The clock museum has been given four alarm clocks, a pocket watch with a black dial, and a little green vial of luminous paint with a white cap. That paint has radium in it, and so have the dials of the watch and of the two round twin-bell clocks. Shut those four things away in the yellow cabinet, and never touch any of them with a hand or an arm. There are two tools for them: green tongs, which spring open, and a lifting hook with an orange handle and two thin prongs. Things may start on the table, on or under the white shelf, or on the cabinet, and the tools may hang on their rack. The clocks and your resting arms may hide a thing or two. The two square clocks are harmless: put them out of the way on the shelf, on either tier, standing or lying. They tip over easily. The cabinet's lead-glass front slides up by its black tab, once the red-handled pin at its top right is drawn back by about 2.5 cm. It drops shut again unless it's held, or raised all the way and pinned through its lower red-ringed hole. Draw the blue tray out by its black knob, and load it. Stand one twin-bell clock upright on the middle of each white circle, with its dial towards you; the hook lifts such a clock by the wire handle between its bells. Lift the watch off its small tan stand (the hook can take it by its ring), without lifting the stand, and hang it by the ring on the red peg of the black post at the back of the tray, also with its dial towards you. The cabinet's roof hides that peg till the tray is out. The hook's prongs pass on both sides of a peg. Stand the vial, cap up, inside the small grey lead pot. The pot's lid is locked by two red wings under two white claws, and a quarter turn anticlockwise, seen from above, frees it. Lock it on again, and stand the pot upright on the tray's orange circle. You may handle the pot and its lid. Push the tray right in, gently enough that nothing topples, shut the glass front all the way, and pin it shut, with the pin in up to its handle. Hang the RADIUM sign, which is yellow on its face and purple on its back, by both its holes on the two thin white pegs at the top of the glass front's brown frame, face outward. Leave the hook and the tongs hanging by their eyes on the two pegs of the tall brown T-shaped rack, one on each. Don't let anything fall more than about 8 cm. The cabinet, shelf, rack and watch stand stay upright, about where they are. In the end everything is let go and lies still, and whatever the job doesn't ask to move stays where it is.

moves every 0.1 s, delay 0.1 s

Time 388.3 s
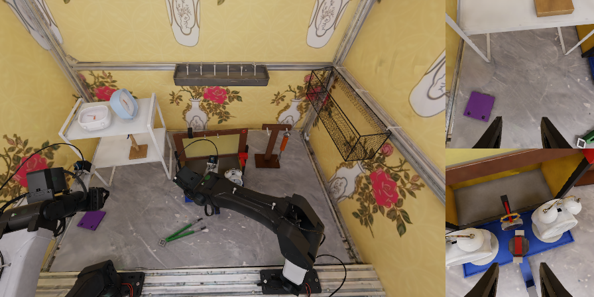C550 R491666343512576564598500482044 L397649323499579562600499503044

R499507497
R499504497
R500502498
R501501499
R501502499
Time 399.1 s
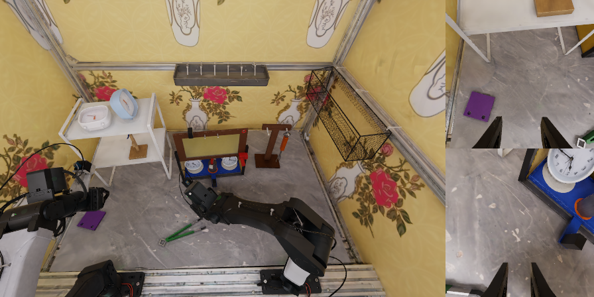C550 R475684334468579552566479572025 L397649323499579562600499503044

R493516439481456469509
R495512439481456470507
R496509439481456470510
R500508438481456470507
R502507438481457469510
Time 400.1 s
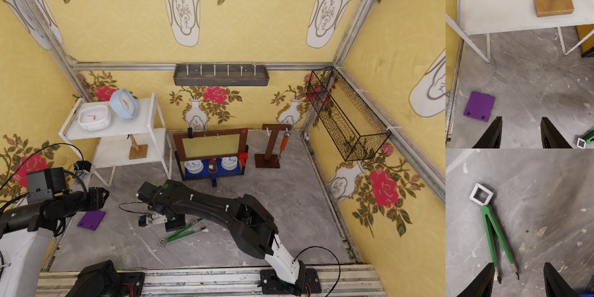C550 R454683310490599506471491595053 L397649323499579562600499503044

R512505470491487488500
R516504474492491489500
R518503478494494491500
R516501482496496492500
R515502482496497493500
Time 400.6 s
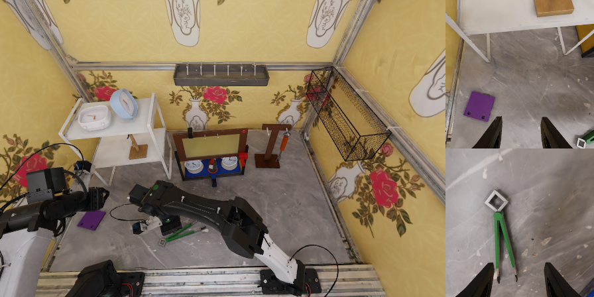C550 R453683307495600503461495592054 L397649323499579562600499503044

R514502482496497493500
R514502481496497493500
R514502481496497493500
R514502481496497493500
R514502482496497493500
R514502482496497493500
R513502483496497494500
R512502484496497494500
R512502484496497494500
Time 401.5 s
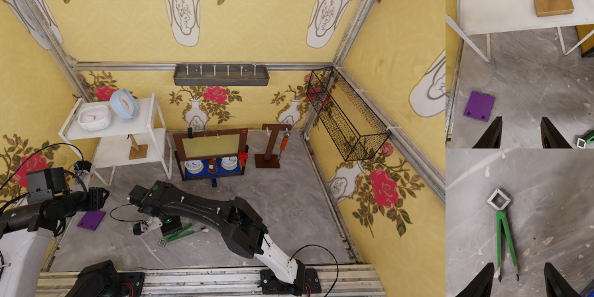C550 R453683307496600502461496592054 L397649323499579562600499503044

R512501485496497495500
R511501485497497495500
R511501485497497495500
R510501485497497495500
R510500485497497495500
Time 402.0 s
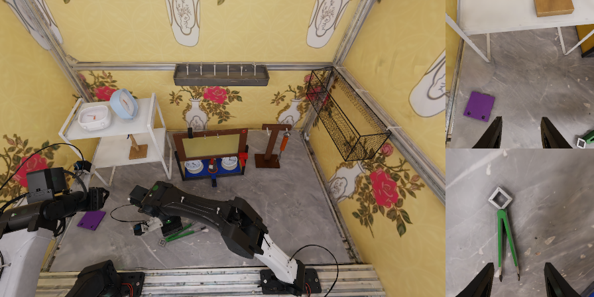C550 R454683307497600502460497592054 L397649323499579562600499503044

R510500485497497495500
R510500485497497495500
R510500485497497495500
R510500485497497495500
R509500487497498496500
R507500492498499497500
R504498496
R502497498
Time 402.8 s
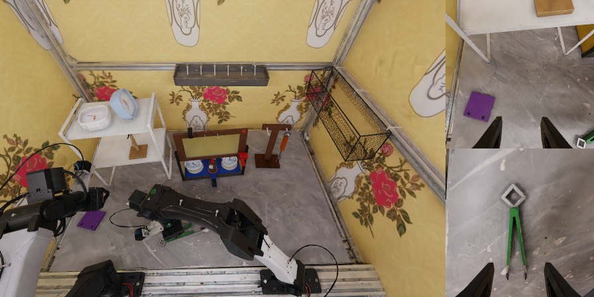C550 R456684303501600500458500591054 L397649323499579562600499503044

R501497499
R501497499
R501497499
R500497499
R500497499
R501497499
R501497499
R500497499
R500497499
R492505500500500505500
R484513502501500509500
R486522501500499509500
R488523500500499509500
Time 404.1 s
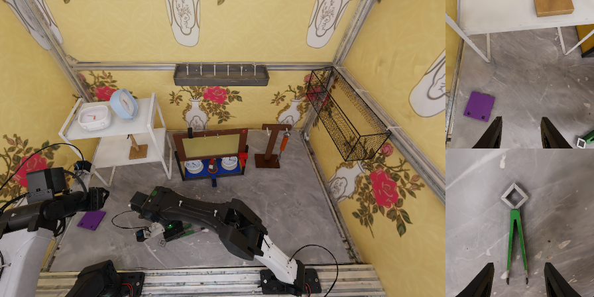C550 R456688303502600500458501591054 L397649323499579562600499503044

R491527499499499506500
R494531499499500503500
R494524500499500502500
R496522499
R497518498
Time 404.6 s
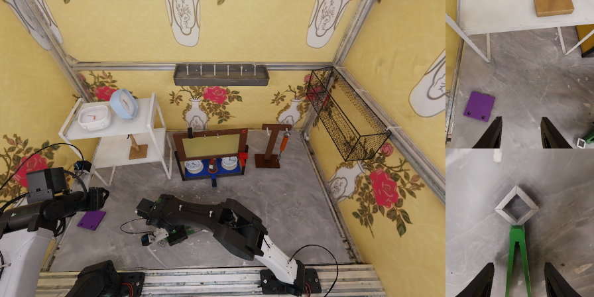C550 R457699303500600499458501591054 L397649323499579562600499503044

R498515498
R498505499
R499497499
R499498499
R499498499
